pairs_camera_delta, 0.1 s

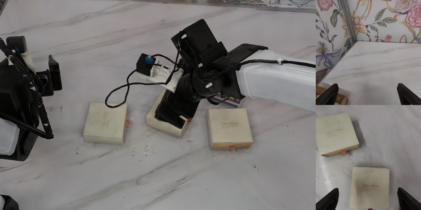R 23 -13 739, -45 20 87, 39 -83 39, 93. L -297 -99 766, -22 -69 69, 97 -11 19, 94. Camera 707, 1 -55 -83

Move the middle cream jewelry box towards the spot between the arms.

R: position x=+9 y=-5 z=+2 rotation rx=+1.9 ry=+1.7 rz=+1.9 grip=+1 | L: position x=+0 y=+0 z=+0
